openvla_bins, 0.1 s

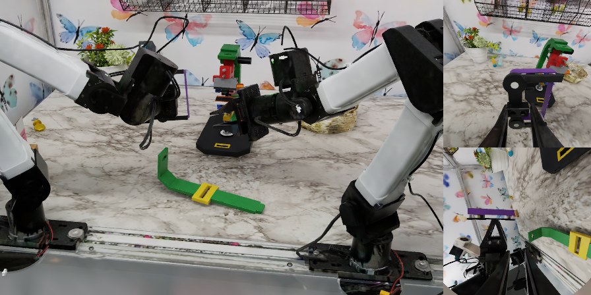R -6 -58 1048, -83 11 54, 24 96 18, 23. L -127 -108 1098, 13 -21 97, 99 -3 -14, 30. Camera 617, 0 -88 -48

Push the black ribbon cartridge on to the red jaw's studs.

134 130 122 128 128 128 64 130 126 128 130 127 136 51
